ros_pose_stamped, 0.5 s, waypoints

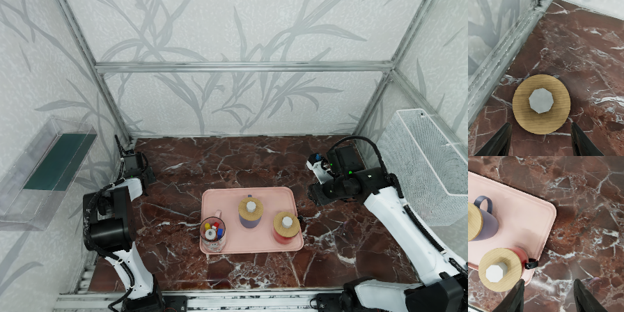R 290 -216 209, 42 16 -89, 38 -92 1, 47. L 466 440 65, 64 31 -71, 44 -90 0, 61. Camera -116 57 889, 64 -1 -77, -1 -100 0
right_pose: {position: {x: 0.2898, y: -0.2164, z: 0.2092}, orientation: {x: -0.955, y: -0.190, z: -0.226, w: 0.041}}
right_gripper: {position: 0.0474}
left_pose: {position: {x: 0.4659, y: 0.4401, z: 0.0653}, orientation: {x: -0.900, y: -0.208, z: -0.374, w: 0.085}}
left_gripper: {position: 0.0613}

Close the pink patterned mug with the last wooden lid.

right_pose: {position: {x: 0.2899, y: -0.2164, z: 0.2091}, orientation: {x: -0.955, y: -0.190, z: -0.226, w: 0.041}}
right_gripper: {position: 0.0482}
left_pose: {position: {x: 0.4986, y: 0.4570, z: 0.0284}, orientation: {x: -0.899, y: -0.204, z: -0.377, w: 0.084}}
left_gripper: {position: 0.0621}
